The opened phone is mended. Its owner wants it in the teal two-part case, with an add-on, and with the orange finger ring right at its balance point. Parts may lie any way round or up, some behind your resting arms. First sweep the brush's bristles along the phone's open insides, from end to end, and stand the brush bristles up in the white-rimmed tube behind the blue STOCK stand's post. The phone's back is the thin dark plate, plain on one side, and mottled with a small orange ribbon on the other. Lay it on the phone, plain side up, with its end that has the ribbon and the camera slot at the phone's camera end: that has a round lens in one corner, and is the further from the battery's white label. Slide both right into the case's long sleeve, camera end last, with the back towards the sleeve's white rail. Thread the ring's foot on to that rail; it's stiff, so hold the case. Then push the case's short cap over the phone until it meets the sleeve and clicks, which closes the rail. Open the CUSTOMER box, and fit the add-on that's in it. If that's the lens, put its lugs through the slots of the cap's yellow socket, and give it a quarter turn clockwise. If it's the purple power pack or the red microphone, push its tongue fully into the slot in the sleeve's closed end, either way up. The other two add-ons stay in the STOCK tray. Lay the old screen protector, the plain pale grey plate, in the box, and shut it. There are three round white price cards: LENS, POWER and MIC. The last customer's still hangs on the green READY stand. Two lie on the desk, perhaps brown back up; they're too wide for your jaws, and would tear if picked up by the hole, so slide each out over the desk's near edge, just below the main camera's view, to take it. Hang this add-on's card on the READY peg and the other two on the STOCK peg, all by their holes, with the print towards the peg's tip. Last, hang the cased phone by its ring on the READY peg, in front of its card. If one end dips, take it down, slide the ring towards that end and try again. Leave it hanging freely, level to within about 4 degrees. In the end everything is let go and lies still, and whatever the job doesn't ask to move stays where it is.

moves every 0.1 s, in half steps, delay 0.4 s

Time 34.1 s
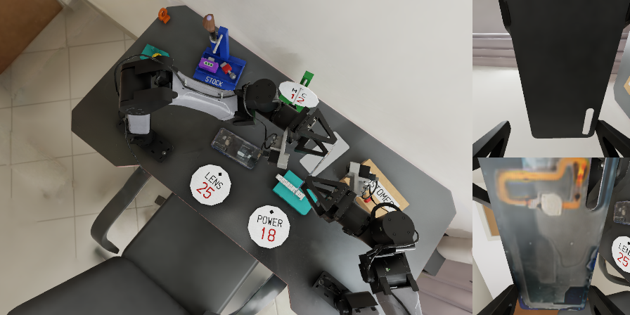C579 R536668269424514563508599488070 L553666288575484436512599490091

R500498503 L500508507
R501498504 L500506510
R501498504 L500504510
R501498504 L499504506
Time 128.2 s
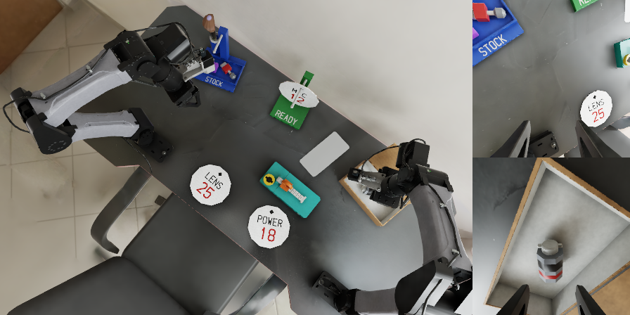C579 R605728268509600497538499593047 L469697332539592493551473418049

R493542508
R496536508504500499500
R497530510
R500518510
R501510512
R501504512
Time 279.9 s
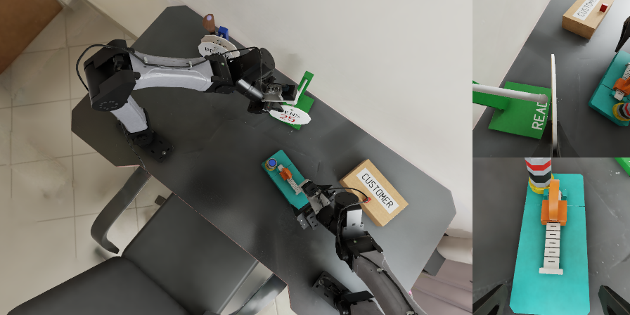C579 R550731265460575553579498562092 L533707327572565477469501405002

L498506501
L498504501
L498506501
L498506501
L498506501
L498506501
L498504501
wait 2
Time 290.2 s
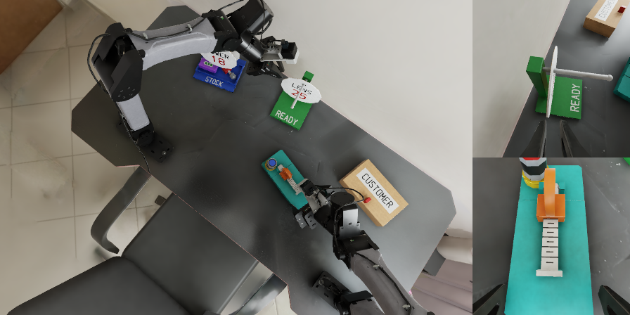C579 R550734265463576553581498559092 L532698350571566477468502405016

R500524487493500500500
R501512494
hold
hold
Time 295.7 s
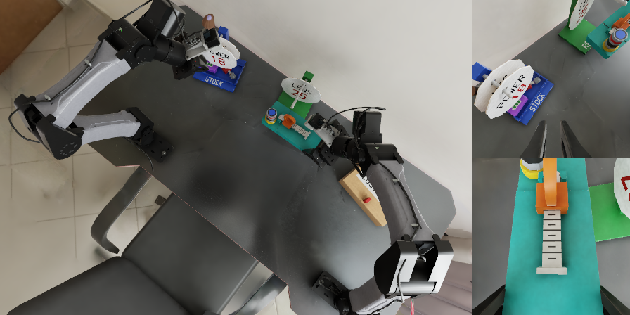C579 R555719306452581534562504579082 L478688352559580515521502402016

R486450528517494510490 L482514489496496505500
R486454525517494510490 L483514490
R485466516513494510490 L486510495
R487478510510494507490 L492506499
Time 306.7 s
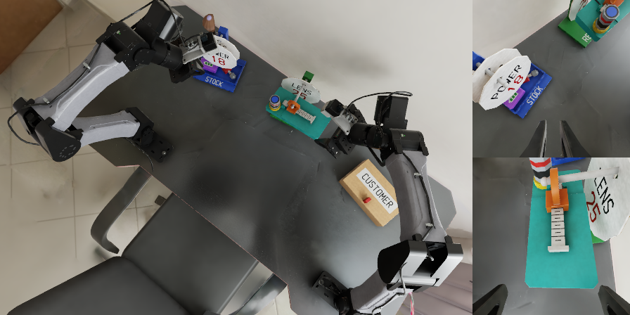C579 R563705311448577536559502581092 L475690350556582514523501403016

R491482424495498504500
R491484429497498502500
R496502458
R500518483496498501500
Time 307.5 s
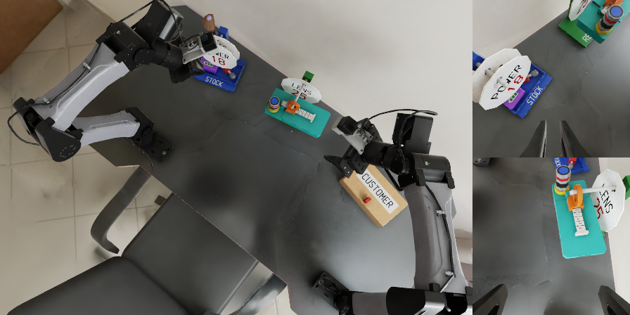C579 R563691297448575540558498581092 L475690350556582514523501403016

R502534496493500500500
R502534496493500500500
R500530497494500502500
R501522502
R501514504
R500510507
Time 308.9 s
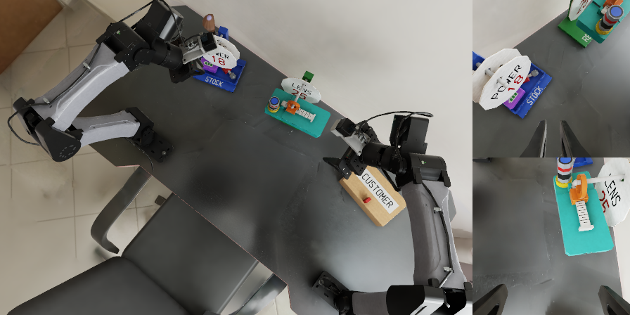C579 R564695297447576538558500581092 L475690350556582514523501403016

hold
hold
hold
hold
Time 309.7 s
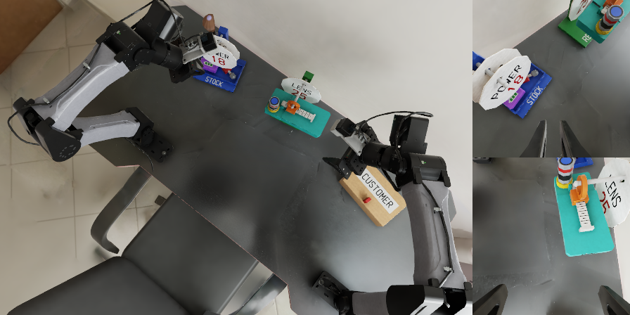C579 R563695297447576538558500581092 L475690350556582514523501403016

done
